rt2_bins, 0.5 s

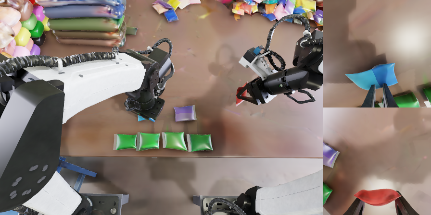R 338 -261 83, 25 39 -89, 59 -78 -18, 44. L 279 51 30, 0 0 -100, -43 -90 0, 12. Camera 55 1 565, 42 0 -91, 2 -100 0

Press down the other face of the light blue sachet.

0 94 154 126 173 79 124 149 127 128 129 128 128 128 226
